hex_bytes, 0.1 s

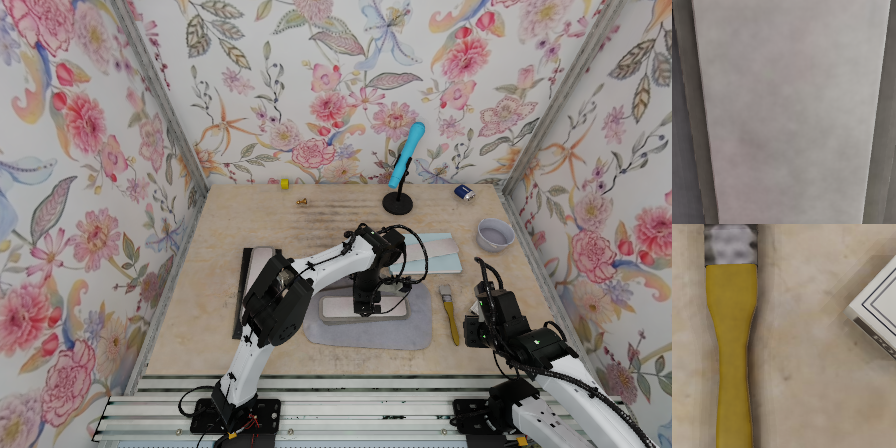R 343 780 309, 3 85 53, 100 -1 -4, 39. L 71 797 394, -1 100 -1, 1 -1 -100, 91. Camera 863, 0 77 64, 100 1 0

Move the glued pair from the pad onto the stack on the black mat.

8058068017F98028119397FD7FC84E8057FE7F6000
